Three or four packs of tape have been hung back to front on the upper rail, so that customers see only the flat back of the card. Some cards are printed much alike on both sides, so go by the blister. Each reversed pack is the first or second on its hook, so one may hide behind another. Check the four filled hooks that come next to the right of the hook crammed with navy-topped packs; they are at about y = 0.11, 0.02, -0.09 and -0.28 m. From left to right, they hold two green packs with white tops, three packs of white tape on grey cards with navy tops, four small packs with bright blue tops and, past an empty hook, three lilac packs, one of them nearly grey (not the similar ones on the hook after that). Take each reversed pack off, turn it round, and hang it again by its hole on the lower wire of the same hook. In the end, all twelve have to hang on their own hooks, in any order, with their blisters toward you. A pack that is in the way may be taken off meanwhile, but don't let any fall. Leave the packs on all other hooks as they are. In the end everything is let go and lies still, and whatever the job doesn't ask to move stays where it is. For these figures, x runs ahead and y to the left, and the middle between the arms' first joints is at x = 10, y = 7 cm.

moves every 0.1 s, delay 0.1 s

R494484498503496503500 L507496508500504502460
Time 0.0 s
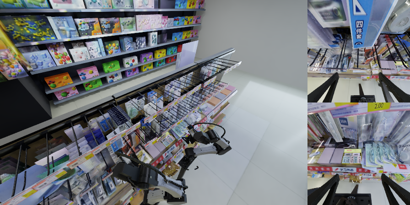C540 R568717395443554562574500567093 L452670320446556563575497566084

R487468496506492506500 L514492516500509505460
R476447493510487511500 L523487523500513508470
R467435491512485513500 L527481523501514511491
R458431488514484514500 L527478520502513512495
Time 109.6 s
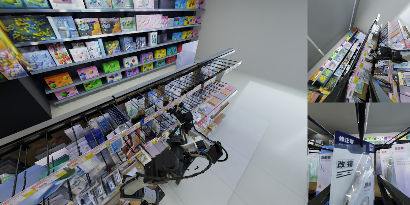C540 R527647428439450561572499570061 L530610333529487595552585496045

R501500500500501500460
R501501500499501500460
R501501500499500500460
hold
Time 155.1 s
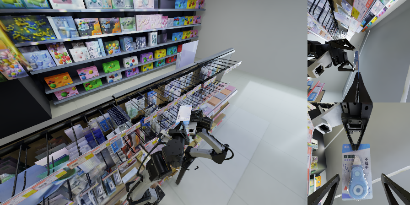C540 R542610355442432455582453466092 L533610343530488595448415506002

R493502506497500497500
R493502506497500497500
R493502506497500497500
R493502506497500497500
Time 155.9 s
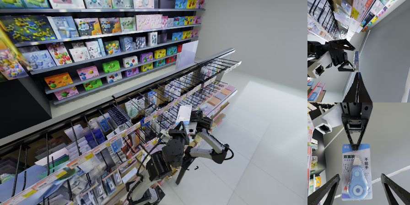C540 R542610355442432455582453466092 L533610343530489595449414506002

R491502508496502497500
R488503510496505498500 L500500500
R487501511495505498500
R488498511496504498500
R489495510496503498500
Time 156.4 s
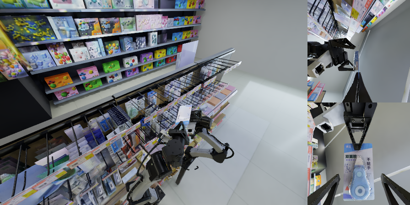C540 R540610356441432457581453465092 L533610343530489595449414506002

R490492509497502498500
R488492509496502498500
R486493510496502497500
R488494508496501497500
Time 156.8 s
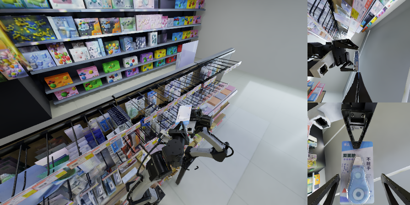C540 R539607356442431457581454464092 L533610343530489595449414506002

R491494507496502497500
R492497506496501497500
R493499506496501497500
R492501507497501497500
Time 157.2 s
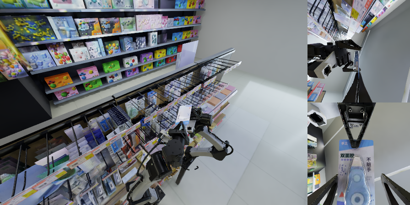C540 R539605356442431457581454464092 L533610343530489595449414506002

R493501507497501497500
R494501506497501497500
R494501506497501497500
R494501506497501497500
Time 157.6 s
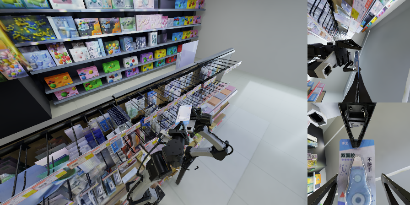C540 R538605356441431458581453464092 L533610343530489595450414506002

R494500506497501498500
R495500505497501498500
R495500505498501498500
R495500505498501498500
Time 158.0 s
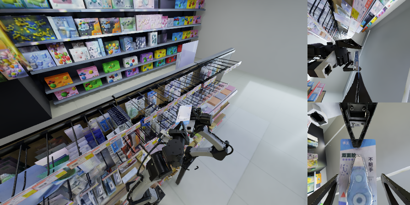C540 R538605356441431458581453464092 L533610343530489595449414506002

R495500505498501498500
R495501505498500498500
R494501505497500498500
R495501505497500498500
R494501505498501498500
R495502504499500499460 L500500500500500500490
R497502502500500500460
R497502502500500500460
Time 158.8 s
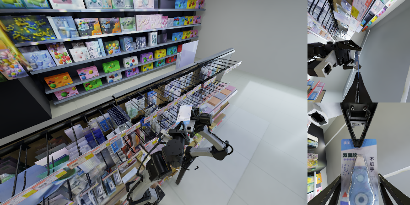C540 R538605356441431458580452464072 L533610343531488594449414506002

R498502502500500500460
R498502502500500500460
R497502502500500500460
R498502501
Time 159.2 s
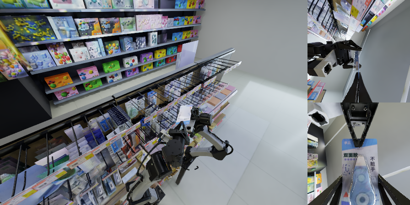C540 R538605356441431458581453464071 L533609343531488594449414506001

R498502502
R497502502
R497502502
R497502502
R498502502
R498502502
R498502502
R497502502
R498502501
R498502501
R498502502
R498502502 L500501500500500500540
R498502501 L500501500500500500540
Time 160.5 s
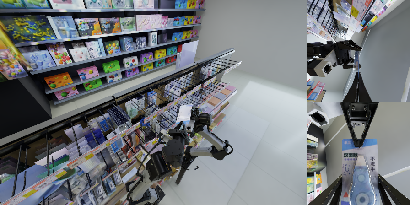C540 R538605357441431458581453465071 L533609343530488595448415506014

R498501501 L502502500500501501531
R496502502 L506500500500502501506
R496502503 L506499500500503501500
R496502503 L506498499501503501500
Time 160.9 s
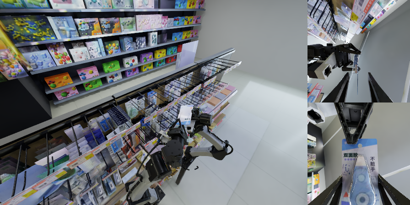C540 R539605356443430457582455464071 L531610343527489596448415505045

R496502503 L504496498501503500500
R496503503 L505497498502503500500
R496502505498500498490 L503498490502503500500
R496502506498500498490 L500498481502503500500
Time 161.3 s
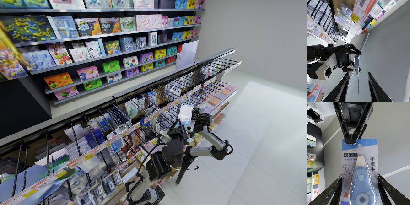C540 R539605356443430457582456464071 L532612343527491596449414506045

R497502509498500497490 L495496472502503500500
R497502513498500497490 L487494470503501499500
R494511516490496497490 L486494481503499499500
R493521516482492497490 L489493492502497499500
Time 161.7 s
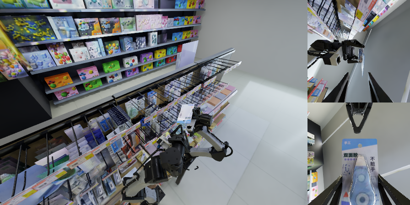C540 R540605358443429459581457461071 L531613333534490594450414509045

R492529519473489498490 L491491500502496498500
R497528522467490501490 L502493500
R499526526464492503490 L506495499
R497527531462493502490 L508495498502503501500
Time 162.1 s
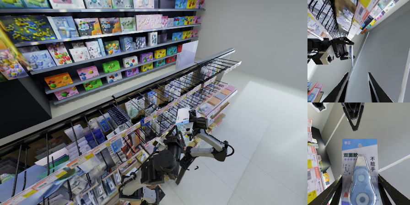C540 R538615362447421471585449485071 L526612334527489596447415505045

R494529534461494501490 L509496498502503502500
R494530535461495501490 L509496498502504502500
R494532535461495501490 L509496497502504502500
R495532535461495502490 L507495497502504501500
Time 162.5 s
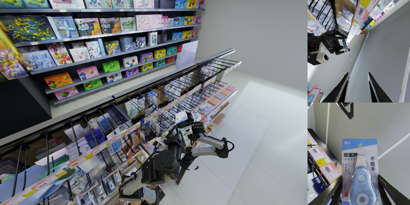C540 R536624369449414495585449512071 L527612334526490596447415505045

R496533535461495502490 L506495497502504501500
R499533533462494503490 L506495498502504501500
R502533532462494504490 L506495497503504501500
R504533531462494505490 L506495497503504501500
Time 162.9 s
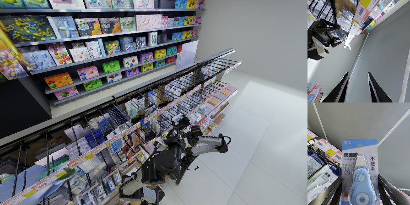C540 R533635377447418523583457536071 L527612334526490596447415505045

R503533530462493505490 L507495497502504501500
R503534530463493505490 L506494497502504501500
R503535529463493505490 L506494497502504501500
R501536527463492506490 L506495498502504501500
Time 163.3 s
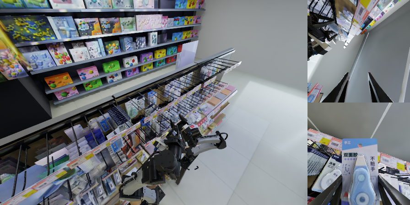C540 R533645385447430548581476553071 L527612334526490596447415505045

R499534523466491505490 L507495498502504501500
R497533520470492504490 L507496497502504501500
R489523521480493502490 L507496497502504501500
R479514523489495501490 L507496498502504502500
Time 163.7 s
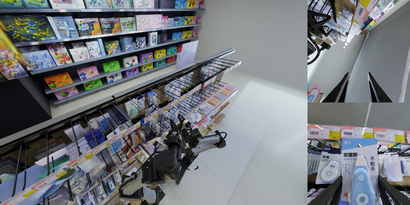C540 R534653392448444565578499562071 L527612334526490596447415505045

R475507520495496499490 L507496498502504502500
R474500511499492500490 L507496498502505501500
R479496499501489500490 L507495497502505501500
R487494494502490501490 L508495497502505501500
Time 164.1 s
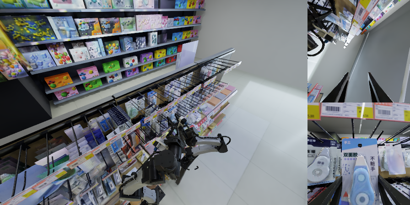C540 R528657400449450570581501559071 L527612334526490596447415505045

R493492493502492502490 L508495497503505501500
R496491493502493502490 L508496498503505501500
R496492494502494502490 L508496498503505501500
R497492494503495502490 L507495497502505501500
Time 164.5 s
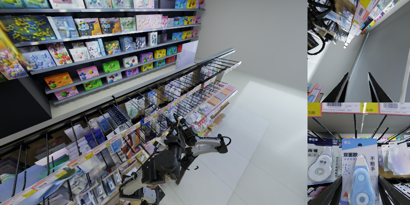C540 R527657399447450569579501562071 L527612334526490596448415505045

R497492494503495502490 L507494497502505501500
R498491494503495502490 L507494497503505501500
R498492494503495502490 L507495498503505501500
R498492494503495502490 L508496498503505501500
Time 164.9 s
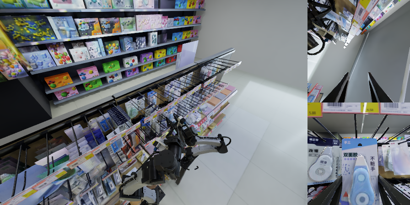C540 R527657399447450568579501562071 L527612334526490596447415505045

R498492495503496502490 L508495497502505501500
R498492495503496502490 L508495497502505501500
R498492495502496502490 L507495497503505501500
R498492495502496502490 L507495498503505501500
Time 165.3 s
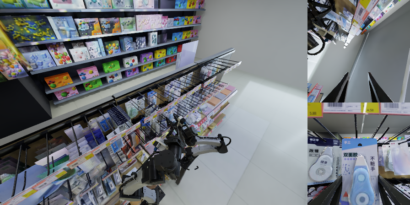C540 R527657399447450568578501562071 L527612334526490596447415505045

R498492495503496502490 L507496498502505501500
R498492495503496502490 L508495497502505501500
R498492495503496502490 L508495497503505501500
R498492495502496502490 L508495497503505501500
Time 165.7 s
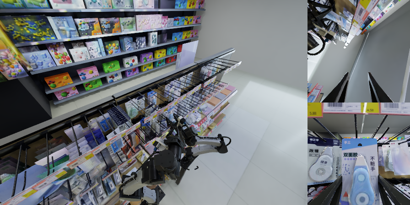C540 R527657399447450568578501562071 L527612334526490596447415505045

R498492495502496502490 L508495498503505501500
R498492495503496502490 L507494497502505501500
R498492495503496502490 L507494497502505501500
R496484496502496502490 L507494497502505501500
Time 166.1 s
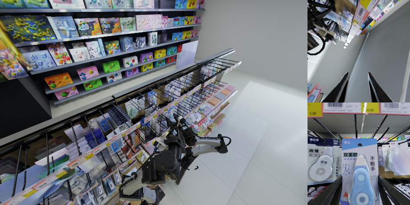C540 R527657399447450568578501562071 L527612334526490596447415505045

R495477497502496502490 L508496498502505501500
R494472497503496502490 L508496498502505501500
R493473498503496501490 L508496497503505501500
R491481499503495500490 L509496497503505501500
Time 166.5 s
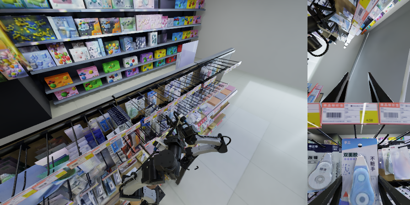C540 R527650400448449568579503562071 L527612334526490596448415505045

R489486500502495499490 L508496497503505501500
R489492500502495499490 L507494498503505500500
R489494499502495499490 L507494497502505500500
R492494497502495500490 L507494497502505501500
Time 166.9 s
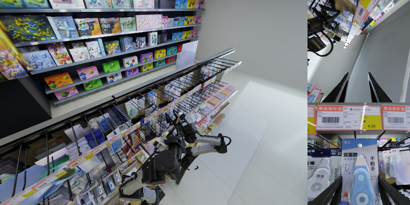C540 R525648401448449569579502561071 L527612334526490596448415505045

R494493496502495501490 L507494497503505500500
R497492495503495501490 L507495498503505501500
R497492495503495501490 L508496498502505501500
R497492495503495501490 L507495497502505501500
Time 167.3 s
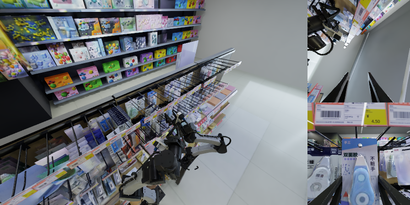C540 R524649402447450569579501562071 L527612334526490596447415505045

R498492495503495502490 L507495497502505501500
R498492495502495502490 L508495497503505501500
R498492495502496502490 L507495498503505501500
R498492495502496502490 L507495498503505501500
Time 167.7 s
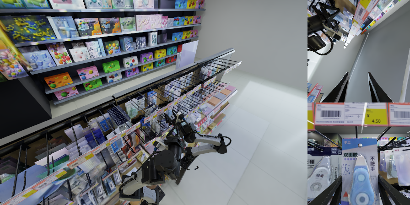C540 R524649402447450568578501562071 L527612334526490596447415505045

R498492495502496501490 L508495497502505501500
R498492495502496501490 L508495497502505501500
R498492495502496501490 L508495497503505501500
R498492495502496501490 L507495498503505501500
R498493495502496501490 L507495498502505501500
R498493495502496502490 L507495497502505501500
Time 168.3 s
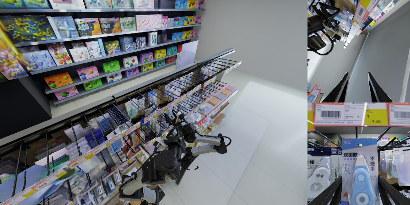C540 R524649402447450568578501562071 L527612334526490596447415505045

R498493495502496502490 L507495497503505501500
R498493495502496502490 L508496497503505501500
R498493495502496502490 L508496498503505501500
R499493495502496502490 L507494497502505501500
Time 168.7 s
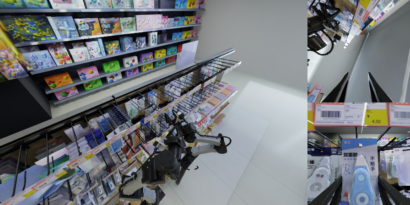C540 R524649402447450568578501562071 L527612334526490596448415505045

R499493496502496502490 L507494497502505501500
R499493496502497501490 L507494497503505501500
R499494497502497501490 L508496498503505501500
R500495497 L508496498502505501500
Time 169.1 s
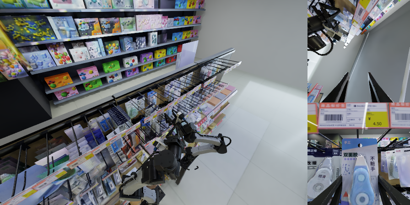C540 R524648401446449567577501564071 L527612334526490596448415505045

R499497498 L508495497502505501500
R500497498 L508495497502505501500
R500497499 L508495497503505501500
R500497499 L508495498503505501500
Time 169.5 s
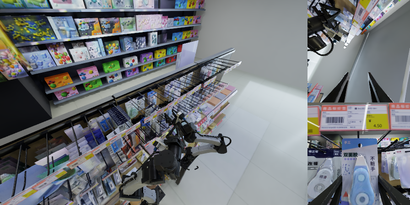C540 R524647401446448566577501564071 L527612334526490596448415505045

R500497499 L508495498503505501500
R500497499 L508495497502505501500
R500497499 L508495497502505501500
R500497499 L508495497503505501500
R500498499 L507495498503505501500
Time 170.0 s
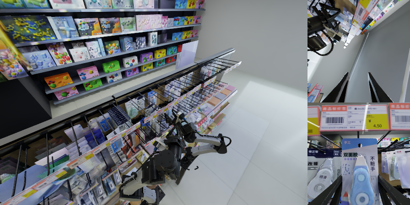C540 R524647401445448566577501564071 L527612334526490596447415505045

R500497499 L508496498502505501500
R500498499 L508495497502505501500
R500498499 L508495497502505501500
R499497499 L508495497503505501500
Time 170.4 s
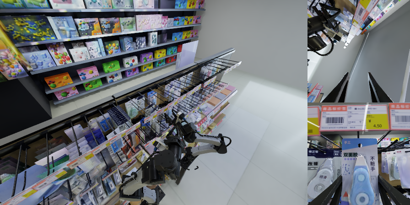C540 R524647401445448566577501564071 L527612334526490596447415505045

R499496500 L507495498503505501500
R498496500 L507495498503505501500
R498495500 L507495497502505501500
R498497500 L508495497502505501500
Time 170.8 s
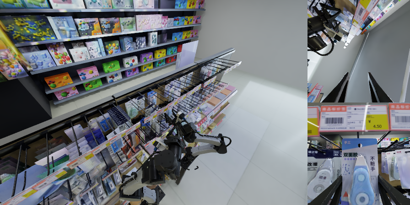C540 R524647401446448566577501564071 L527612334526490596448415505045

R499497500 L507495497503505501500
R499497500 L507495498503505501500
R499498499 L508495498503505501500
R499498499 L508495497502505501500
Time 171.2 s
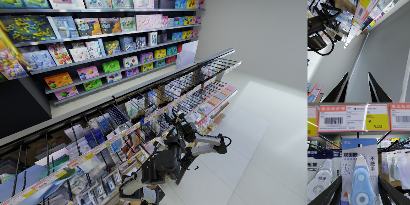C540 R524647401446448566577501564071 L527612334526490596448415505045

R499498499 L508495497502505501500
R499498499 L508495497503505501500
R499498499 L507495498503505501500
R499498499 L507495498502505501500
L508495497502505501500
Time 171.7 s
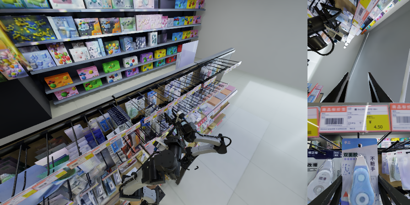C540 R523646401445448565576501565071 L527612334526490596448415505045

L508495497503505501500
L508496497503505501500
L508496498503505501500
L507494497502505500500
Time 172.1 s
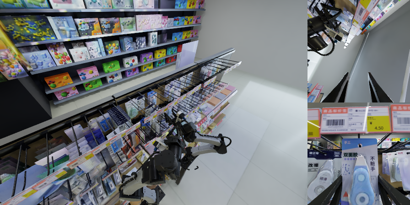C540 R523646401445448565576501565071 L527612334526490596448415505045

L507494497502505500500
L507494497503505500500
L507495498502505501500
L507495498502505501500
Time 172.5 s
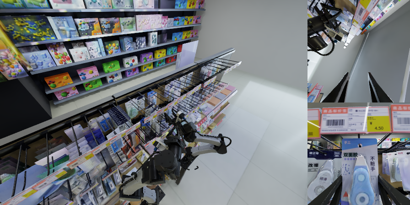C540 R523646401445448565576501565071 L527612334526490596447415505045

R500501501 L507495497502505501500
R499501502 L508495497503505501500
R498501503 L508496497503505501500
R497500503 L508496498503505501500
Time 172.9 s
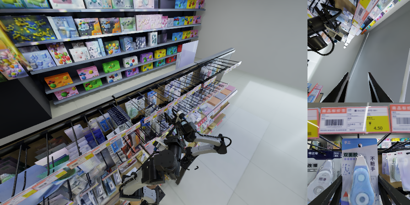C540 R524646401445447565576501565071 L527612334526490596448415505045

R495501504 L507495497503505501500
R494501505 L507494497503505500500
R494502504499500500490 L507494497503505500500
R496501502 L507494498502505501500
